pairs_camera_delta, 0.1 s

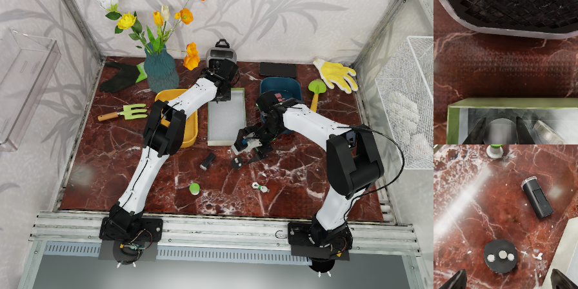R 90 29 895, -59 54 59, -50 -83 26, 75. L 0 -207 1074, -3 -9 100, 100 -1 3, 26. Camera 891, 1 -45 -89

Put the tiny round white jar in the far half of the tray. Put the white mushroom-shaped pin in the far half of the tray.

R: rotation rx=+0.0 ry=+0.1 rz=+0.1 grip=+1 | L: position x=+0 y=-2 z=+7 rotation rx=+2.2 ry=+0.6 rz=-1.4 grip=-26
